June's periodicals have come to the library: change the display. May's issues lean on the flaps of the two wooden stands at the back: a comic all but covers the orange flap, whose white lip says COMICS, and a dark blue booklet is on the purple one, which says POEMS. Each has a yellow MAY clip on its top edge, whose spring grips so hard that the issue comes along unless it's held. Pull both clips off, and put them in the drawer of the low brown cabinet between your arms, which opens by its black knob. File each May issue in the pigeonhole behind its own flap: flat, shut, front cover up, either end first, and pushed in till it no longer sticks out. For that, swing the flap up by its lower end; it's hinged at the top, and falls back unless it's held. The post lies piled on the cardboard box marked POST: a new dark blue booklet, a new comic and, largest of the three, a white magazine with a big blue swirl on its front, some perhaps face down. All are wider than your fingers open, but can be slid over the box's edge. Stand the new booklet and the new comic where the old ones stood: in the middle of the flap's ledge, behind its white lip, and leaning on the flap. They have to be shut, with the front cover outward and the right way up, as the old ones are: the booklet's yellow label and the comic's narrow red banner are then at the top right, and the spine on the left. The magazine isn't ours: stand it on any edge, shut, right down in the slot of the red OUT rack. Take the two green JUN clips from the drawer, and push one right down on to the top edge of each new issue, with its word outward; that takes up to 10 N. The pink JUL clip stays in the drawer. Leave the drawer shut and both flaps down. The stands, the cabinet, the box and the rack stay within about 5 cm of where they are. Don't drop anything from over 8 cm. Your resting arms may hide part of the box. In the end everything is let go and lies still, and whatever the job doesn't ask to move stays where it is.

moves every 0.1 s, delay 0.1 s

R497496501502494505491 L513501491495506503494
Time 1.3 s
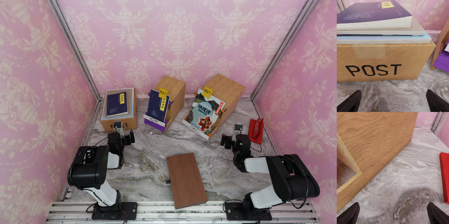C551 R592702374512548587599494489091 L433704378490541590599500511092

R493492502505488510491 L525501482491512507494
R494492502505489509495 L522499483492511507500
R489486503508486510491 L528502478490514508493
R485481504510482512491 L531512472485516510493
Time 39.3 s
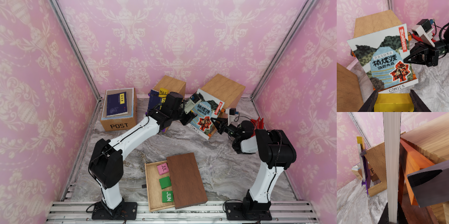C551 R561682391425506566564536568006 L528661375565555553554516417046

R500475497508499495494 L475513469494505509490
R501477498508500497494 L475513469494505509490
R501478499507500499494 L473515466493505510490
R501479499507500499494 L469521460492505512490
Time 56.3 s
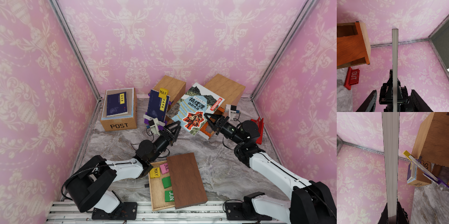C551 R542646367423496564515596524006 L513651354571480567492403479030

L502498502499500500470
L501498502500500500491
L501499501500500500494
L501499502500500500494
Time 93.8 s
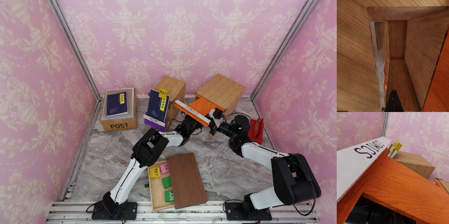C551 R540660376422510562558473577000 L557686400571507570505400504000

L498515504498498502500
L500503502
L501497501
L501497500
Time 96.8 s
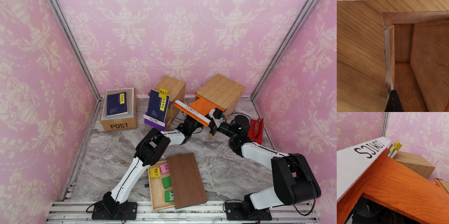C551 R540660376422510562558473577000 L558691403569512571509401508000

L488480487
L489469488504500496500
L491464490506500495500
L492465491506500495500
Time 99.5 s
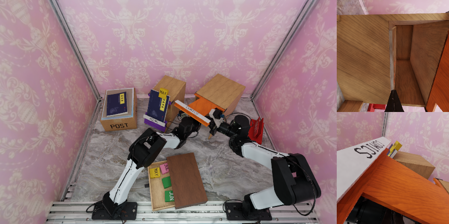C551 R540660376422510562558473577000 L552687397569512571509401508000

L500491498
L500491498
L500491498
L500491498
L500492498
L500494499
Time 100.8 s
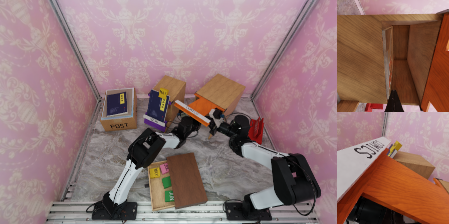C551 R540660376422510562558473577000 L551685396569510572508401506003

L492509492515490514508
L491506490517488517500
L486499492518487518509
L480493495519486518507
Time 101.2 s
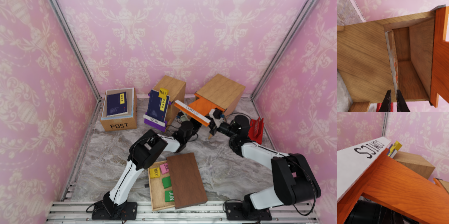C551 R540660376422510562558473577000 L549689393562510578522403495013

L468485500520485518512
L460479503520485519509
L469482504515489514505
L468482507514491513510
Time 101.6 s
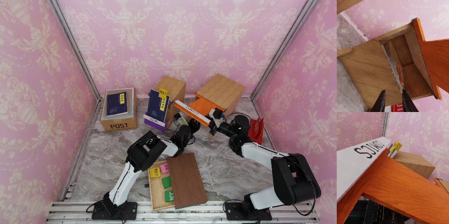C551 R540660376422510562558473577000 L541686391552506585538409483025

L463484511513492513510
L458488512512492514505
L458486513514493516512
L460484512515496517512
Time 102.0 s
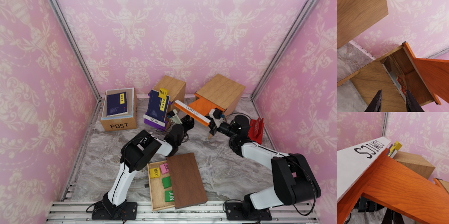C551 R540660376422510562558473577000 L528681394544501590550416476040

L471488508513498516506
L479488498513501518511
L487487488513504521511
L484486478511505523514
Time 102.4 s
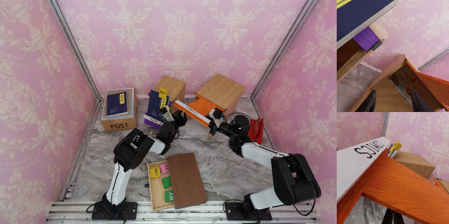C551 R540660376422510562558473577000 L518677395542497591562428469056

L481483473510505523509
L480485477508503520505
L478489479506503520509
L476496481503502522508
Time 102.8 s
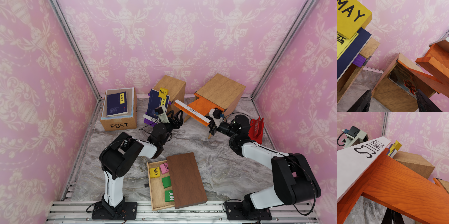C551 R540660376422510562558473577000 L510668386546494589571443459068

L473501482501502523500
R499515499 L470498490501501525500
R499530499499499500500 L469498498501501527500
R498532499 L478506502499501523500
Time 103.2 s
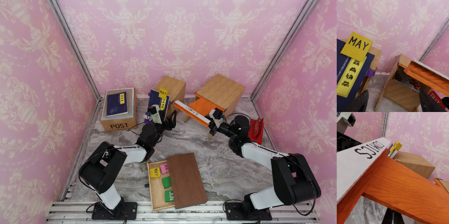C551 R540662376422509562558473577000 L498659382545496589581460457072

R501538503 L481510510497501525500
R503537505 L483511517496501527500
R503529505 L486509518496501523500
R506529507 L486498524499501522500
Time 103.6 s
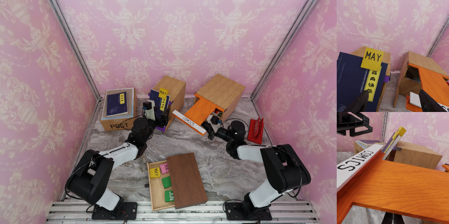C551 R540676377422513562558476578000 L489657386543504590588477459072

R509527509504499501500 L488496527499502523500
R509524509504499501500 L490499527498502521500
R509522509503498501500 L498506533497502518500
R508517509503498501500 L509518538495502515500
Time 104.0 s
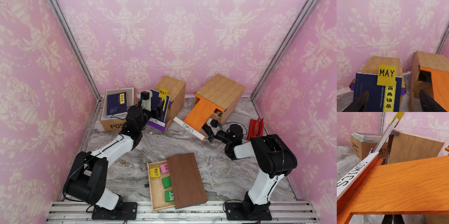C551 R544685380423512563559476577000 L485648393542506591591493459072

R506513509503497501500 L512525538494502512500
R507513511503497500500 L508527526493501509500
R509513513503497500500 L503522514494501507500
R511515516503497500500 L502515509496501505500
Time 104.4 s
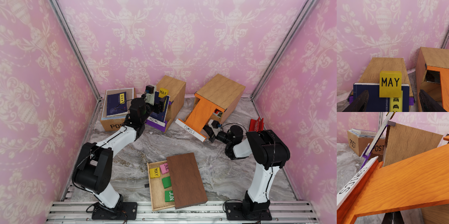C551 R547690383423511563559475577000 L487652400542512590591499458072

R513517516502497500500 L501512509497501504500
R513517516502497500500 L501513508497501503500
R513517515502497500500 L501513508497500503500
R513516516501497499500 L501513508497500502500
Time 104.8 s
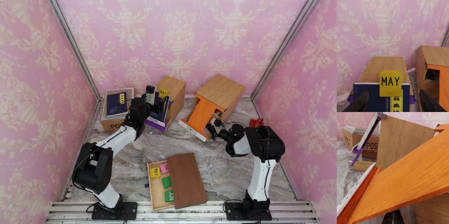C551 R552694389423510563560474576000 L487652400543512590590500457072

R514516516500497499500 L501513508497500502500
R517512504500497499500 L501513508497500502500
R519512492498497499500 L501513508497500502500
R519508476496497500514 L501513508497500502500
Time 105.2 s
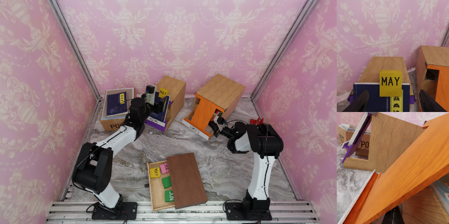C551 R558695393424508564560472575000 L487652400542512590590500457072

R518502465495498501507 L501512507497500502500
R507491465494503506512 L501508505498500502500
R497480472494507511506 L501503502
R483481475491506514516
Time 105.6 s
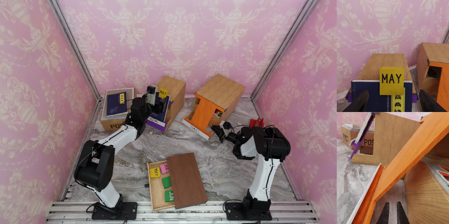C551 R563694383425509566563479575014 L487655402542515589590501457072

R473486476488504515511
R472489479488502514506
R469490489488500513509 L500502501
R466491497488500512509
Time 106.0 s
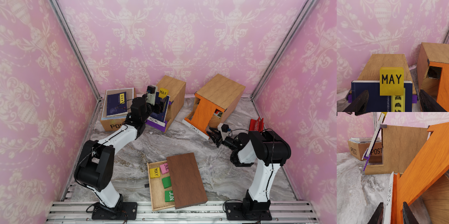C551 R553690376424507565565495576029 L487654402542514590590501457072

R461491501488498512500 L500502501
R471493503490499510500 L500502501
R473495510490500509508 L500502501
R470498513489499509508
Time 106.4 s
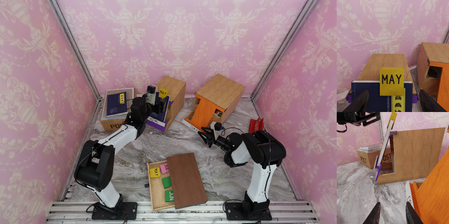C551 R542687375421504561561507579036 L487655402542515589590501457072

R462498515488498510500
R469505510488498508500
R471513512486498507500
R470517516485498507500
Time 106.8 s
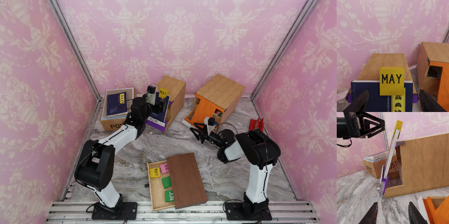C551 R531683378418499557556516581040 L487655402542515589590501457072

R462514520485497508500
R469514514487498506500
R470515514487498505500
R469517517487498505500
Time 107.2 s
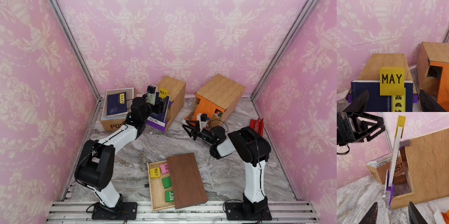C551 R520683383416496554551526582040 L487655402542515589590501457072

R465517520488498506500
R469518515489498504500
R476518513490499502500
R481516513491500501500
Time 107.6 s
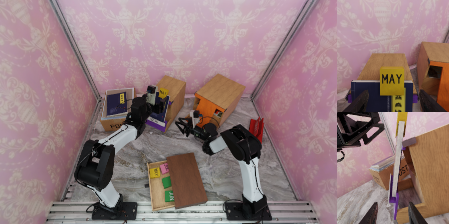C551 R510683388414493551547533582040 L487655402542515589590501457072

R482516513492500500500
R484518510493500499500
R486519508493500499500
R488520508493500499500
